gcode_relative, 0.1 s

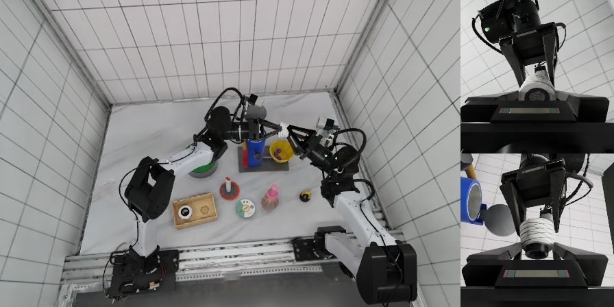R 310 -194 301, 73 67 14, -25 7 97, 43. L 321 -155 301, -11 -99 8, 48 -13 -87, 50. Camera -121 13 933, 50 -2 -86, -7 -100 -2

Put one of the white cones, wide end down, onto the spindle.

T1 G91 G1 X0.0 Y0.0 Z0.0 A0.0 B0.0 C0.0 S36.9
T2 G91 G1 X0.0 Y0.0 Z0.0 A0.0 B0.0 C0.0 S45.5
